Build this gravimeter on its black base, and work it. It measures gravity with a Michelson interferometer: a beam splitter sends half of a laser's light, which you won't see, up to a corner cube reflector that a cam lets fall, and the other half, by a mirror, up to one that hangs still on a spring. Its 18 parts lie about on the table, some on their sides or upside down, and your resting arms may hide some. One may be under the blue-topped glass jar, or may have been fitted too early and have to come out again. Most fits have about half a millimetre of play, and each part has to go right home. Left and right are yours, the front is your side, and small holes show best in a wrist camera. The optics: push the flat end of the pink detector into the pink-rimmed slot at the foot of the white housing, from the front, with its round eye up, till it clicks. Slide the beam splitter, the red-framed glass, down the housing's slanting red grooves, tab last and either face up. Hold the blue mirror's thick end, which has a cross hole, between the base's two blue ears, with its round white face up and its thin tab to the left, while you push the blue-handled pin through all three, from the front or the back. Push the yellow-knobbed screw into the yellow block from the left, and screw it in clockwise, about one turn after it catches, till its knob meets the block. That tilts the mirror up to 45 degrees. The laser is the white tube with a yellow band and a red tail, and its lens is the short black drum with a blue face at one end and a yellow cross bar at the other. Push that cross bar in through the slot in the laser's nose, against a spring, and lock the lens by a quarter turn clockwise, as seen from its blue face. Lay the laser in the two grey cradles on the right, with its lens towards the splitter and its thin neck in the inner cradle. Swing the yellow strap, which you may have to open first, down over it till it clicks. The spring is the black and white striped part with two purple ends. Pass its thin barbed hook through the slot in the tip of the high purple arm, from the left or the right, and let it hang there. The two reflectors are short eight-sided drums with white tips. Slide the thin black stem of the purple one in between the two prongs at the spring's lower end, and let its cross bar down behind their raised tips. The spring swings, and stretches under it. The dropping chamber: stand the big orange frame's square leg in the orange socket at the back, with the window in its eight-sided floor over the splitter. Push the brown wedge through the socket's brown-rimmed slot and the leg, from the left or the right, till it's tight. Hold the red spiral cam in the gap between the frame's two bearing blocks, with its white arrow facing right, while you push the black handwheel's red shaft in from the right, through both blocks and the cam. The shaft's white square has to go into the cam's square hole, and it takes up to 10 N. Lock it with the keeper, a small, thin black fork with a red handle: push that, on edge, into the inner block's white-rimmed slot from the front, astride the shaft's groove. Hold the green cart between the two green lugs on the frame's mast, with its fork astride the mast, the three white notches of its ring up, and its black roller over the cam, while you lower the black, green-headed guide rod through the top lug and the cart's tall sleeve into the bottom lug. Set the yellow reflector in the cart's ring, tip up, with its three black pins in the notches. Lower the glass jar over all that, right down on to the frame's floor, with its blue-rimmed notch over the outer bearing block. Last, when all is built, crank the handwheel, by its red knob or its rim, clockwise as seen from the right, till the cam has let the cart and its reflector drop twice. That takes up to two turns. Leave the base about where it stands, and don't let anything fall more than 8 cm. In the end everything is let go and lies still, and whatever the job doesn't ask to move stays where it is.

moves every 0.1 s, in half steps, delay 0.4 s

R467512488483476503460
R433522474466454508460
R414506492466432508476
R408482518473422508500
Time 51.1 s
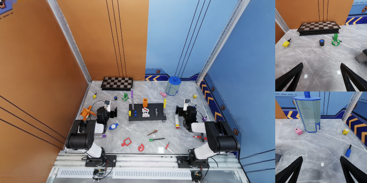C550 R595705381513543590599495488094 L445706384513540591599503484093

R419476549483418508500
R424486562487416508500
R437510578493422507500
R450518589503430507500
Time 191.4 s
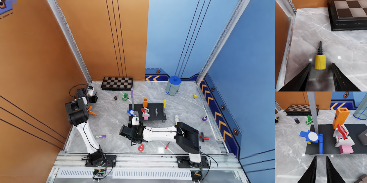C550 R496699349501553585600500499022 L397722421511571569599498486052

L497496508
L497496508
L498496506
L501496503
hold
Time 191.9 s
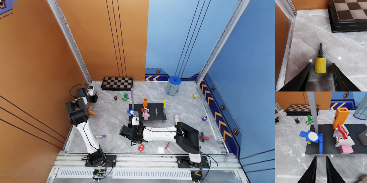C550 R496699349501553585600500499022 L397722423511571570599499486052

hold
hold
hold
hold
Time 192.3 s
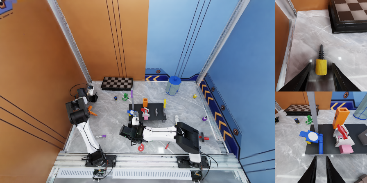C550 R496699349501553585600500499022 L397722423511571570599499486052

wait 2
L500498500500500500460
L500498500500500500460
L500498500500500500466
L500498500500500500477
L500498500500500500477
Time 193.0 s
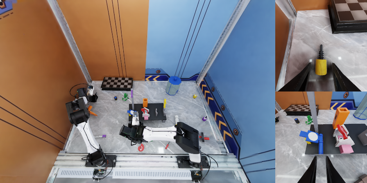C550 R496699349501553585600500499022 L397722423511571570599499486043

L500498500500500500477
hold
hold
hold
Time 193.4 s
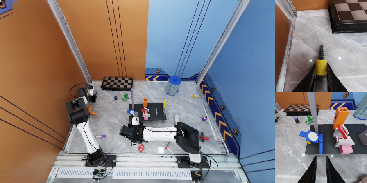C550 R496699349501553585600500499022 L397722423511571570599499486024

hold
L500470500
L500442500
L516436487496514502490
L535432473495528504490
L561444452493546503490
L584460436490558501490
L603474422488566497490
L616482410486570493490
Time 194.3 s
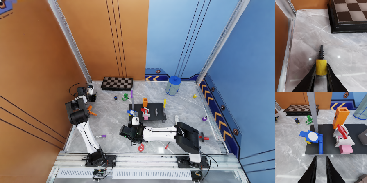C550 R496699349501553585600500499022 L397720422512573567599497485024

L625484401483572489490
L628482393483570486490
L625478389485568483490
L624472384485568480490
